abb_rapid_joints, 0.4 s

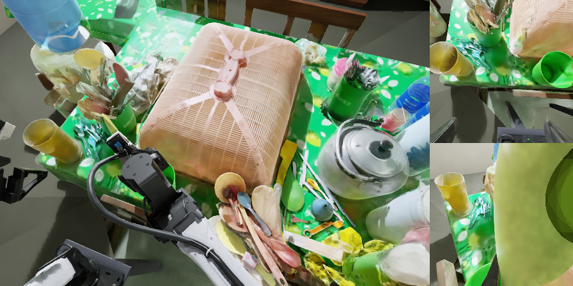R joints 63 125 109 -7 5 -6, 311 259 242, 50 78 -38, 86 -49 12, 7. L joints 54 66 90 -93 27 49, 178 423 314, 56 -1 -83, 0 -100 1, 92. Camera 153 -18 768, 43 16 -89, 34 -94 0
T_ROB_R: MoveAbsJ [62.8,125.4,109.3,-6.6,5.4,-5.8], vmax, fine, tool0;
T_ROB_R: g_MoveTo 6.6;
T_ROB_L: MoveAbsJ [53.5,66.4,90.4,-92.8,27.5,48.7], vmax, fine, tool0;
T_ROB_L: g_MoveTo 91.7;

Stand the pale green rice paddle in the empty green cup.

T_ROB_R: MoveAbsJ [63.3,130.8,103.7,0.2,5.7,-5.8], vmax, fine, tool0;
T_ROB_R: g_MoveTo 2.6;
T_ROB_L: g_MoveTo 91.8;
